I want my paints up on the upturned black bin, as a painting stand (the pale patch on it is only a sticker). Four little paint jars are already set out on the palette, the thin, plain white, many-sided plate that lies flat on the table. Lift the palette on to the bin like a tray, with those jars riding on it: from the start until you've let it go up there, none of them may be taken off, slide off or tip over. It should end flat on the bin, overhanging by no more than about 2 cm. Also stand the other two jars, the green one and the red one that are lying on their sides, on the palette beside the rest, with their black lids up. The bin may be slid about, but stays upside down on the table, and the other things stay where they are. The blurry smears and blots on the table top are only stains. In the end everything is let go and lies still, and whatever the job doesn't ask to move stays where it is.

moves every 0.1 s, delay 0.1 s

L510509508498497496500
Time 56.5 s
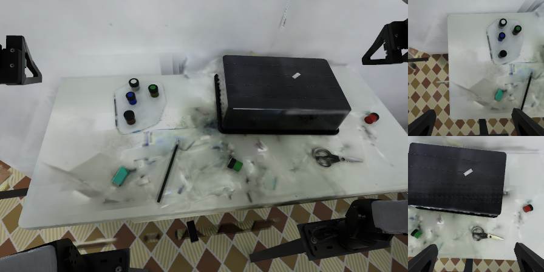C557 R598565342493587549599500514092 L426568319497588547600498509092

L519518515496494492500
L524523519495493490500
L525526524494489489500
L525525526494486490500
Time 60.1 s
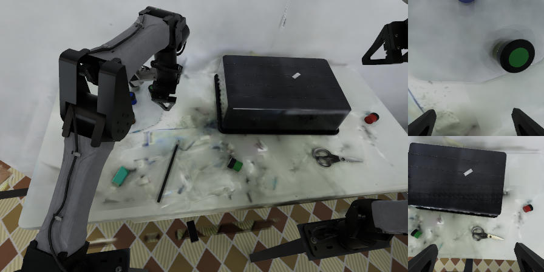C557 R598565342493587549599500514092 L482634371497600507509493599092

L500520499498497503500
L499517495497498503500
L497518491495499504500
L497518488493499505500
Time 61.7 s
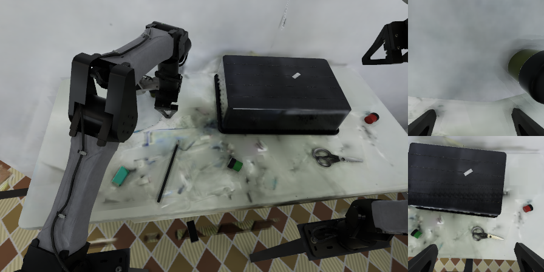C557 R598565342493587549599500514092 L481642370494600503506498600092

L498501495
L499501496
hold
hold
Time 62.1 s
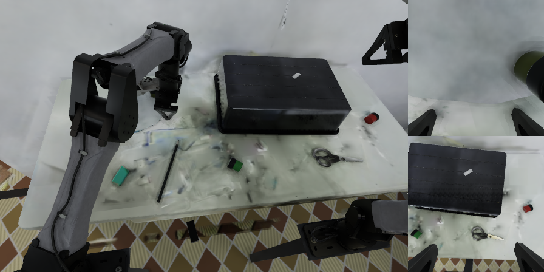C557 R598565342493587549599500514092 L481642369493600501506499600092

hold
L497501500
L495501501498499500500
L492501501
L489502500
L486502500
L484502500
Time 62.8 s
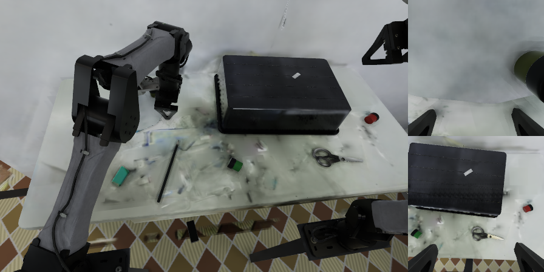C557 R598565342493587549599500514092 L481642369493600500506500600092

L478502499
L472502498
L465502497
L462502497
L500500500500500500500
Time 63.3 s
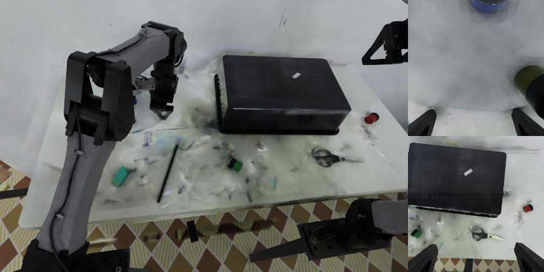C557 R598565342493587549599500514092 L477642369493600500506500600092

L500500500
L502500501
hold
hold
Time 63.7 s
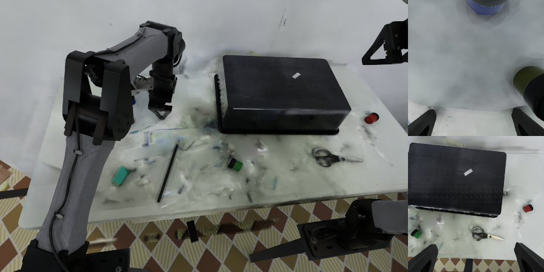C557 R598565342493587549599500514092 L477642369493600500506501600092

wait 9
L497500502501499499500
L494500502501498498500
L490500501501498498500
L487500500501498498500
L479500499
L472499498
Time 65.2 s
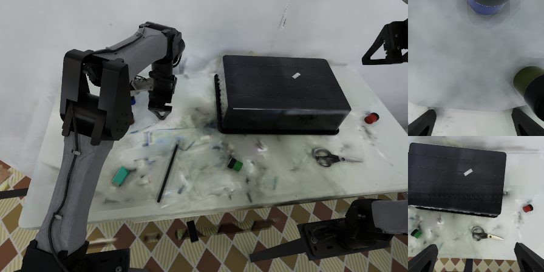C557 R598565342493587549599500514092 L476642369494600501506499600092

L466499497
L464499497
L465499496
L465499495500501501500
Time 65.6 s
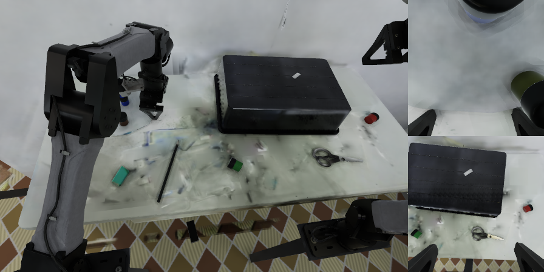C557 R598565342493587549599500514092 L469642368496600501504499600092

L466499495
L467499495
L471499496
L474499496
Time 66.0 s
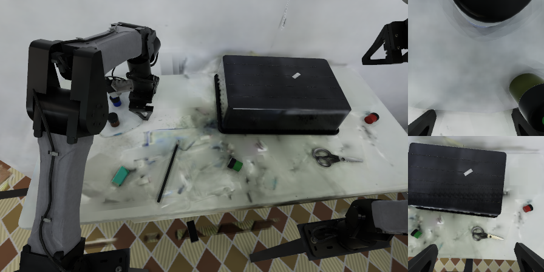C557 R598565342493587549599500514092 L462642368497600501504499600092

L476499497
L477499497
L477499497
L476499496
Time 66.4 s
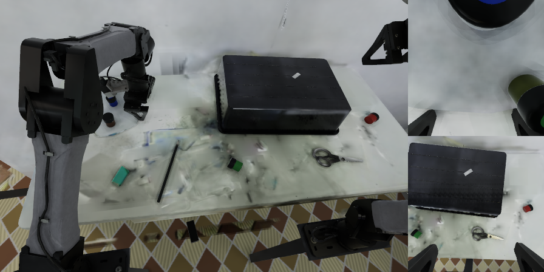C557 R598565342493587549599500514092 L460642367498600501505499600092

L476499496500500503500
L478499497500500503500
L481499497500500503500
L483498497500500503500
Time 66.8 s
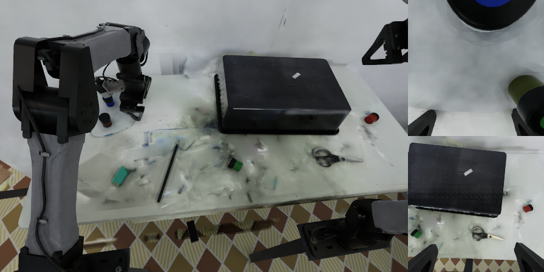C557 R598565342493587549599500514092 L457642367498600501505499600092

L485499497500500503500
L485499497500500503500
L485499497500500503500
L485498497500500503500
L485499497500500503500
L485499497500500503500
L482498497500500503500
L479498497500500503500
L473498496500500503500
L468499496500500503500
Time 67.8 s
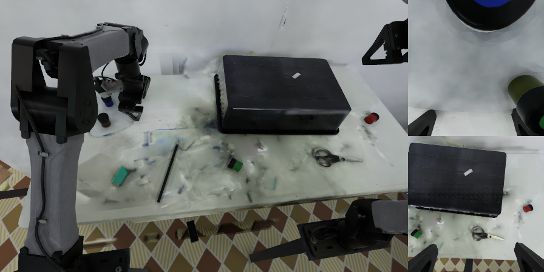C557 R598565342493587549599500514092 L456642367498600501505499600092

L463499495500500503500
L460499495500500504500
L460499495500500504500
L460499494500500504500
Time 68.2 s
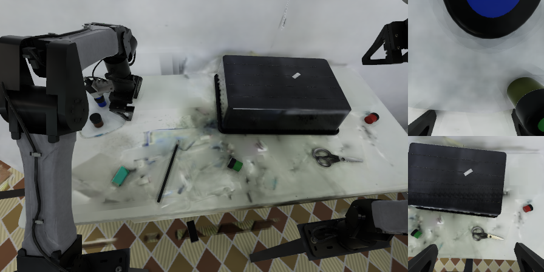C557 R598565342493587549599500514092 L448642367499600501505499600092

L461499494500501504500
L463499494500501504500
L468499495500501504500
L471499495500501504500
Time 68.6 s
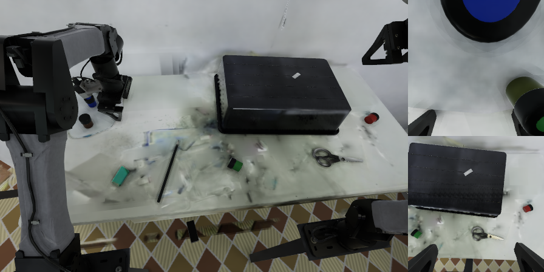C557 R598565342493587549599500514092 L441642366499600501504499600092

L474499495500501505500
L475499495500501504500
L476498495500500504500
L475499495500500504500
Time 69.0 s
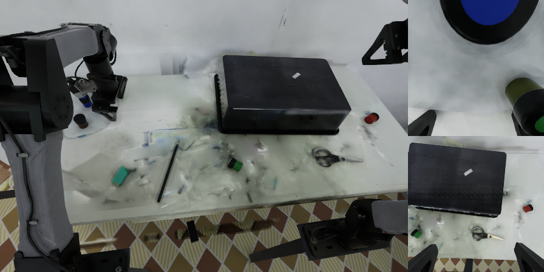C557 R598565342493587549599500514092 L438642366499600501505499600092

L475499495500500504500
L478499496500500504500
L481499496500500504500
L484499496500500504500
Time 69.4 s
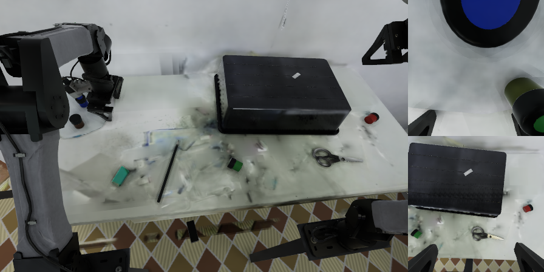C557 R598565342493587549599500514092 L435642365498600501505499600092

L486499496500500503500
L486499496500500503500
L486499496500500503500
L486499496500500503500
L486499496500500503500
L486499496500500503500
L483499496500500503500
L480499496500500503500
L473499495500499503500
L468499495500499504500
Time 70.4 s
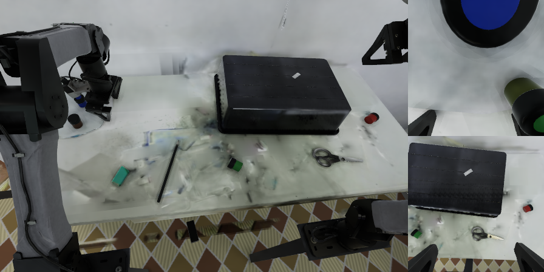C557 R598565342493587549599500514092 L433642365498600501506499600092

L465499494500499504500
L466499495500500504500
L471499495500501503500
L474499496500501503500
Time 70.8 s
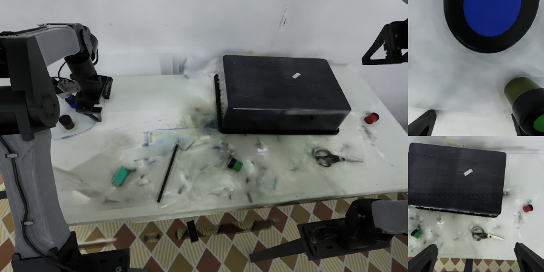C557 R598565342493587549599500514092 L426642364497600501504499600092

L478499497500501503500
L481499498500502503500
L483499498
L486499499
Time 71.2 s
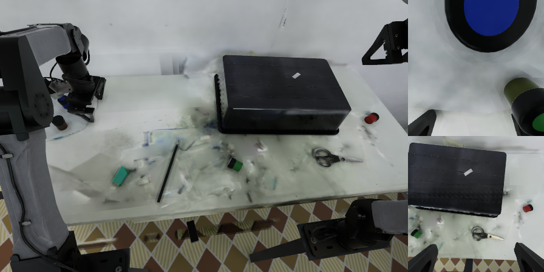C557 R598565342493587549599500514092 L422642364496600501504500600092

L486499499
L484499499
L485499499
L486499500
